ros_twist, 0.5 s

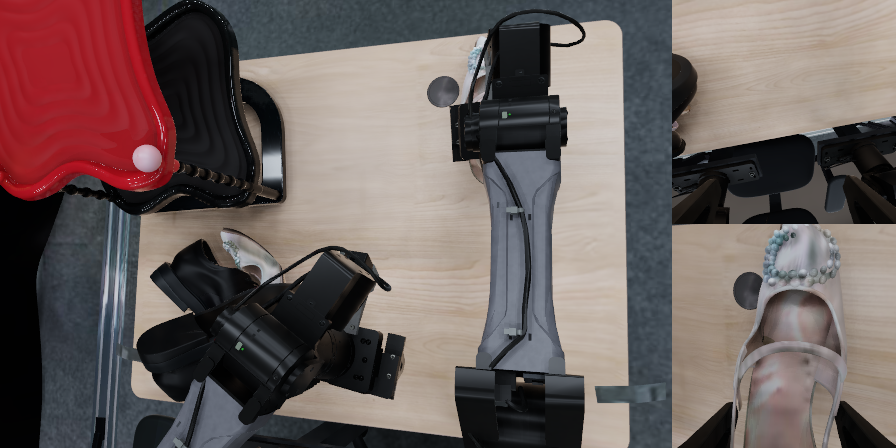R 496 -134 105, 25 24 -94, 8 -97 -23, 72. L 204 11 184, -16 -10 -98, -12 -98 12, 91. Camera 300 -199 867, 9 34 -94, 3 -94 -34

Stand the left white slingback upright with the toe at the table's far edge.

right_twist: {linear: {x: -0.001, y: 0.000, z: -0.002}, angular: {x: -0.01, y: 0.00, z: 0.00}}
right_gripper: {position: 0.032}
left_twist: {linear: {x: -0.015, y: 0.050, z: 0.000}, angular: {x: 0.30, y: -0.16, z: -0.63}}
left_gripper: {position: 0.092}
